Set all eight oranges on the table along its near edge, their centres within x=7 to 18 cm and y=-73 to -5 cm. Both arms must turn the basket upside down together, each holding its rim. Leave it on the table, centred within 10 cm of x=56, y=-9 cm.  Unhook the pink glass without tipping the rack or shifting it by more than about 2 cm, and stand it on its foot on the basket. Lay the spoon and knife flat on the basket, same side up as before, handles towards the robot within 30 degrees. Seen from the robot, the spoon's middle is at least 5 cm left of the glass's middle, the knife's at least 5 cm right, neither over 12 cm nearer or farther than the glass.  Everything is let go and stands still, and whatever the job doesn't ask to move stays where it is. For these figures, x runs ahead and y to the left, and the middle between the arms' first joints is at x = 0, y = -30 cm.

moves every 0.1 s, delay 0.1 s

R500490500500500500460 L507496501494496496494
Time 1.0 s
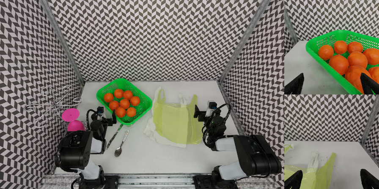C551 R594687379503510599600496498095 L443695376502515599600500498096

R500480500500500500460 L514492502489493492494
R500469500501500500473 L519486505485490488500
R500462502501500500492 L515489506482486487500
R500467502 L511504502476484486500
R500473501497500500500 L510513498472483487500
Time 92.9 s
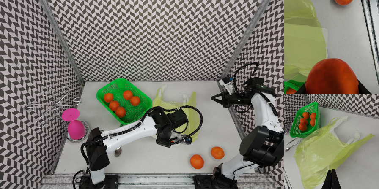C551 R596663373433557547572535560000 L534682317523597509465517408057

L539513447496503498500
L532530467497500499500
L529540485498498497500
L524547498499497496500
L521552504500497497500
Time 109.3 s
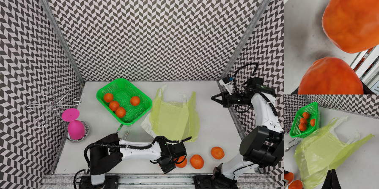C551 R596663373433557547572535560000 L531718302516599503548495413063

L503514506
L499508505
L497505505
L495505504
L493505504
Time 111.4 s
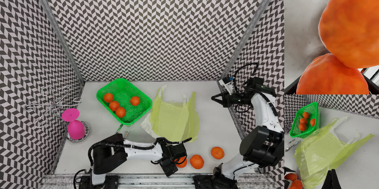C551 R596663373433557547572535560000 L532720302517599503548494413088

L482415500
L476412498
L465423511500495503500
L456434525500492505500
L449460550500486506500
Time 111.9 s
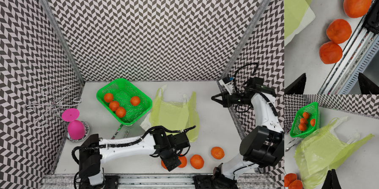C551 R596663373433557547572535560000 L529687306523597506551493414088

L449478565500484506500
L451491572501483505500
L456492574502484503500
L463493574502485502500
L465495575502486502500
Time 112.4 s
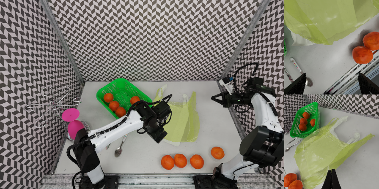C551 R596663373433557547572535560000 L514681334518598512572495431088

L466496575502486501500
L465496574502485501500
L465495574501485501500
L466495574501485501500
L466501569501485501500
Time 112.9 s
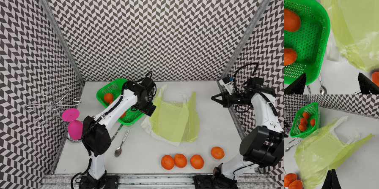C551 R596663373433557547572535560000 L502681368514597520587497451088

L465508564500486501500
L468519551499491502500
L471526543499495502500
L474532536499498502500
L477532538502499501500
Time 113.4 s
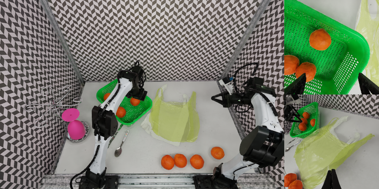C551 R596663373433557547572535560000 L489690395509597522594499467088

L485518528503500500500
L492505517503501499500
L498494508503501499500
L500490505503501499500
L500493502
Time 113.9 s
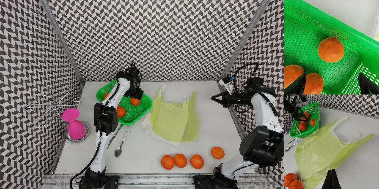C551 R596663373433557547572535560000 L485696402508597524595500468088

L499495501
L498496500
L498496500
L498496500
L498496500
L498496500
L499496500
L500497500
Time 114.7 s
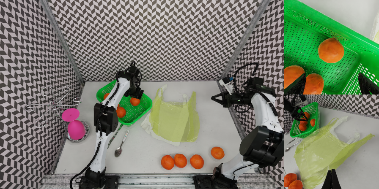C551 R596663373433557547572535560000 L485696402508597524595500468088

L500497500
L500497499
L500497499
L500497499
L500497499
L499497500
L500497499
L499497499
L499498499
L499498499
L499498499
L500512502
L500526505
L501539509
L501542510
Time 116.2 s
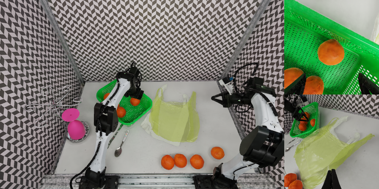C551 R596663373433557547572535560000 L485699403509597524594500467088

L501533511
L501533510
L500531509
L500531508
L499530506
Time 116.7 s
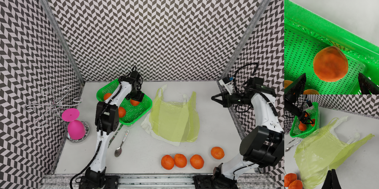C551 R596663373433557547572535560000 L487708406509596526594500467088

L498527504
L498524502
L497522501
L497522501
L497523501
